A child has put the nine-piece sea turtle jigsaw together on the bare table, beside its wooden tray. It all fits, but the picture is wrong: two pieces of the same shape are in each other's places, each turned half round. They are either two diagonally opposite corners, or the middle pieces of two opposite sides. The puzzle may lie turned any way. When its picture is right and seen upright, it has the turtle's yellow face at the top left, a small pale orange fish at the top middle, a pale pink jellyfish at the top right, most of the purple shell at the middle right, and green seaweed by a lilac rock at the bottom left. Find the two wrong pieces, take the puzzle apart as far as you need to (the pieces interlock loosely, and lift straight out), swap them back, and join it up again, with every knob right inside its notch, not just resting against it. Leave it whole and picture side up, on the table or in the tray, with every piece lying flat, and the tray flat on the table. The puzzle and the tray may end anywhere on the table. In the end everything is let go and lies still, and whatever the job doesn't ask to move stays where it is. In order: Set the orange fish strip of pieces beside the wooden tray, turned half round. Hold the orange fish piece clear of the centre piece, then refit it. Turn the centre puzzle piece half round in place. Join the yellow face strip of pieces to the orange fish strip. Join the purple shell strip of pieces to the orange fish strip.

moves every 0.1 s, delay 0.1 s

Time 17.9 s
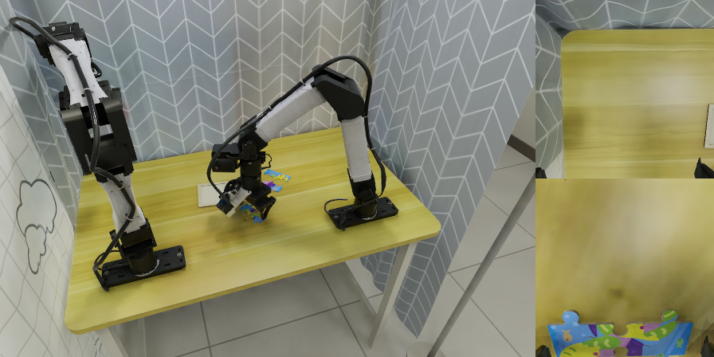C539 R489688440501600502428499570088 L390617453489590543595498530092

R498473500498550506495
R500479500497560505495
R501481500497566504495
R502481499497569504495
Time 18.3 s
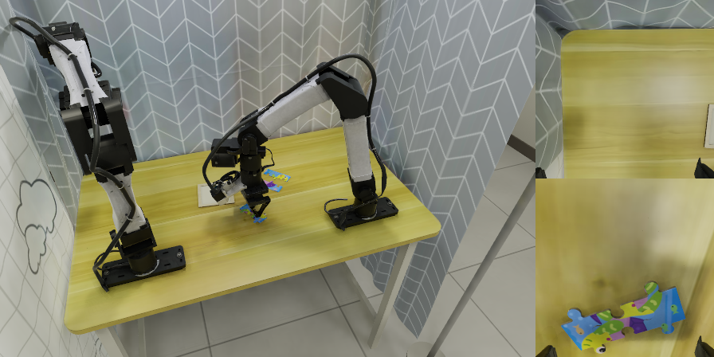C539 R489684440501600501465499594081 L390617453489590543595498530092

R501480499497571505495
R501481499498567505495
R501482499498563505495
R503491494499552504495
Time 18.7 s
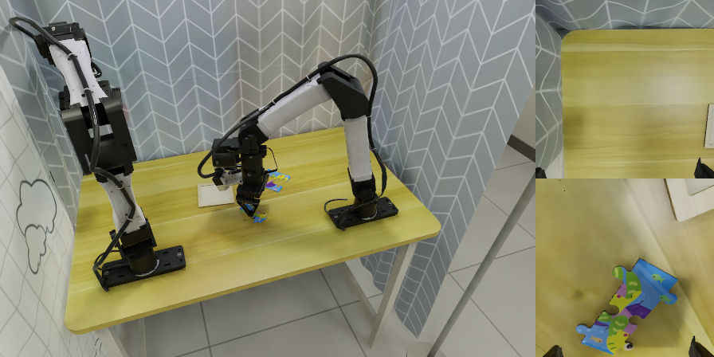C539 R489684440501600500528499596073 L390617453489590543595498530092

R505499490499544503495
R508504488499530502495
R509507490499520501495
R508504494499512500495
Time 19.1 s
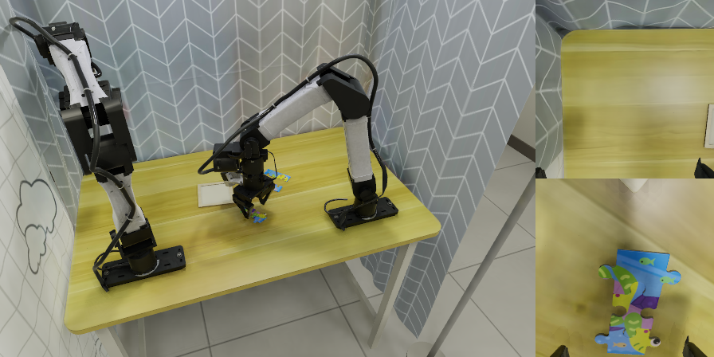C539 R489685438501600500560500580067 L390617453489590543595498530092

R507502497500508500495
R507502498500506500495
R507503498500504499495
R507502499500503499500
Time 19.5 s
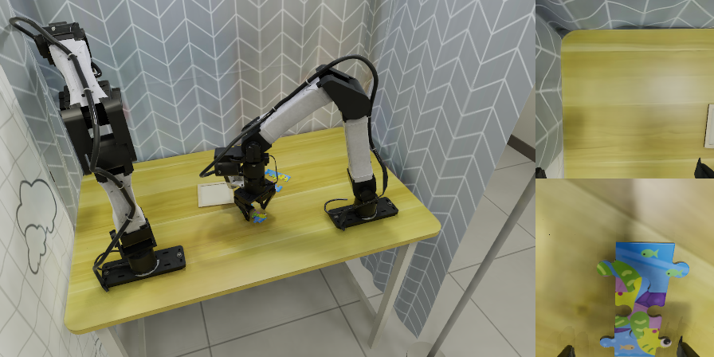C539 R490687436500600500566500575059 L390617453489590543595498530092

R506501500
R506500501
R506500501
R506500501
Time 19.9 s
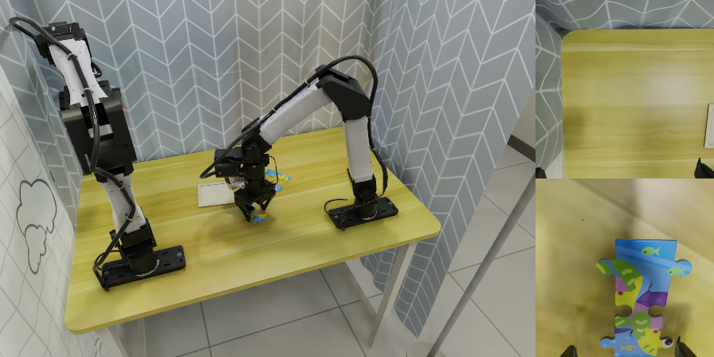C539 R491688435501600500566500575057 L390617453489590543595498530092

R504498501
R502497500
R500496500
R500496500
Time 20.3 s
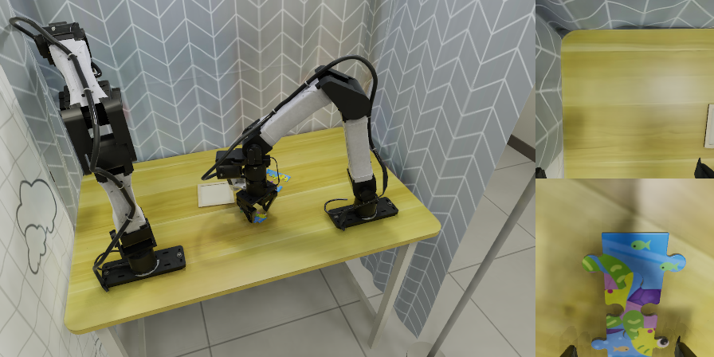C539 R492689436502600500567499574057 L390617453489590543595498530092

R499496500
R499496500
R499496500
R499498500
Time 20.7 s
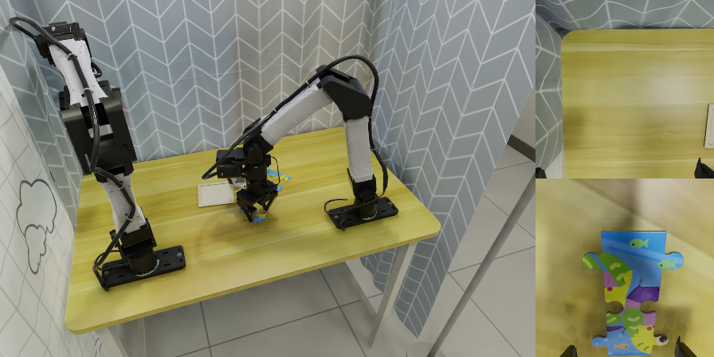C539 R492688436501600500568499573057 L390617453489590543595498530092

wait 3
R502502500
R503505500
R504506500
R503504500
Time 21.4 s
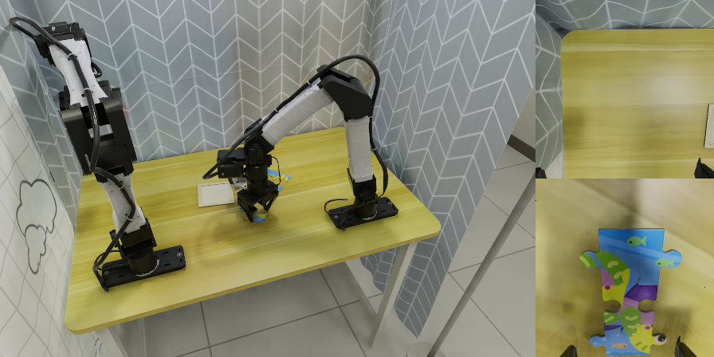C539 R493689436501600500568499573057 L390617453489590543595498530092

R501502499
hold
hold
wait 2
R499500499
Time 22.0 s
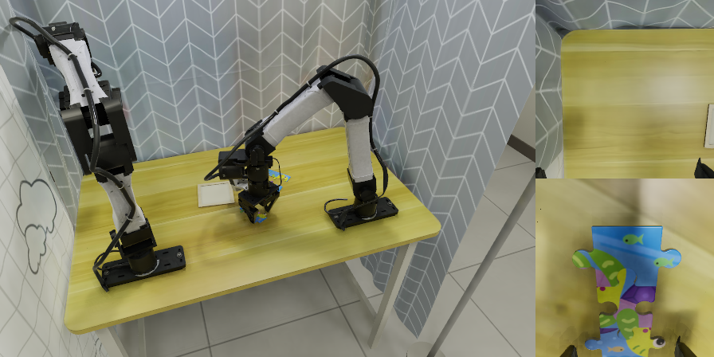C539 R493689436501600500568499573057 L390617453489590543595498530092

R500503499500501499500
R501506500500501497500
R502507500500501497500
R502506500
R502505500
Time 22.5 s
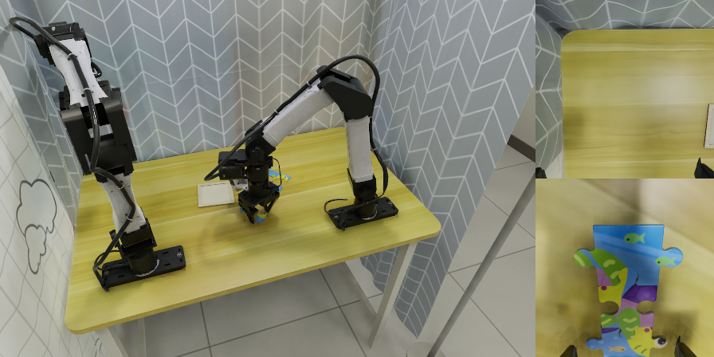C539 R493689435501600500568499573057 L390617453489590543595498530092

R502505500
R502505500
R502505500
R502505500
R501505500
R500504500
R499502500
hold
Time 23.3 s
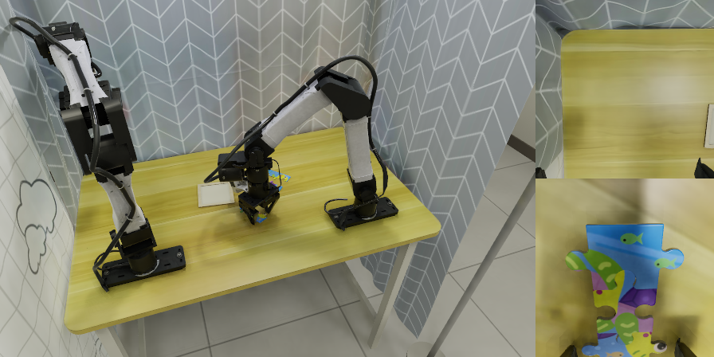C539 R494691435503600500568498573057 L390617453489590543595498530092

hold
hold
hold
hold
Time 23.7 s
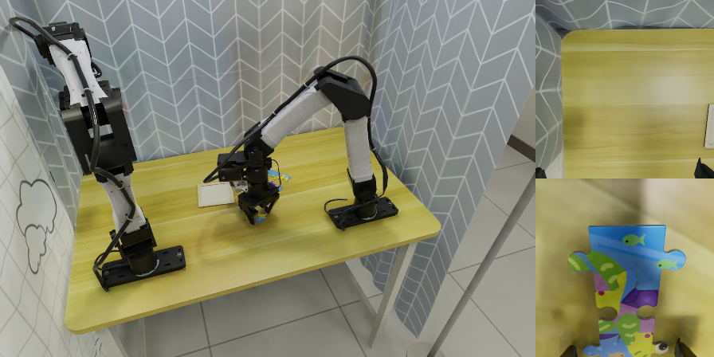C539 R493691435503600500568498573056 L390617453489590543595498530092

hold
R501501500
R502502500499500500500
R502502500499500500495
R503502500499500500495
R503502500500500500495
R504502501500500500495
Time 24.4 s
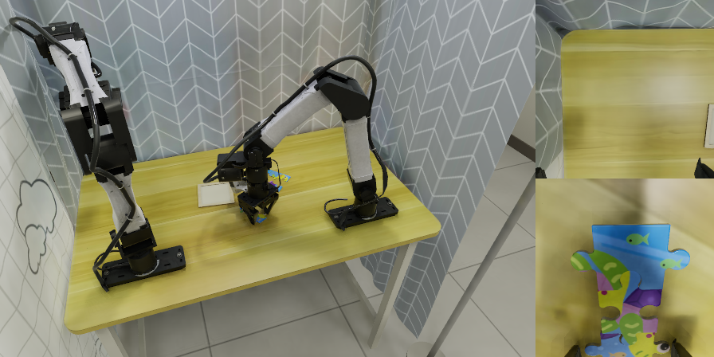C539 R493691435503600499568499573051 L390617453489590543595498530092

R504502501500500500495
R504502501500500500495
R504502501500500499495
R504502501500500499495
